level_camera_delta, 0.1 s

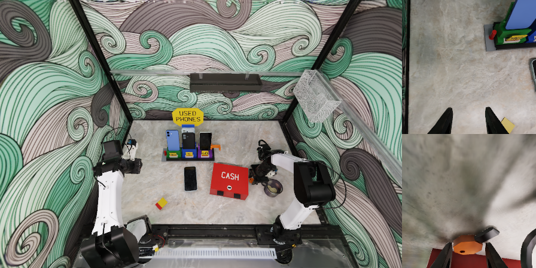R 296 878 387, -26 96 -6, 23 0 -97, 38. L -303 701 385, 3 85 53, 100 0 -6, 40. Camera 894, 1 77 64, 100 -1 0

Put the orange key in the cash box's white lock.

R499501500500500500501 L500500500500500500501
